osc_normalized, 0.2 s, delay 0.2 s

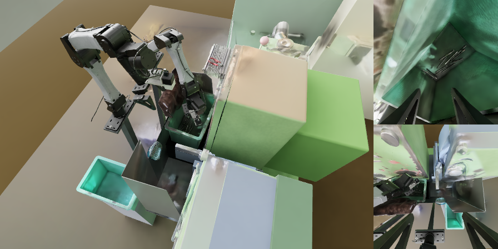R 276 -261 605, 47 -1 -88, -1 -100 1, 92. L 350 -21 207, 9 13 -99, -80 -58 -15, 59. Camera 534 -695 1200, -17 50 -85, 95 31 -1

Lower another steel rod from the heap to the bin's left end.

[0.000, 0.000, 0.000, 0.000, 0.000, 0.000, -1.00, 0.004, 0.000, 0.001, -0.009, -0.005, 0.001, -0.30]
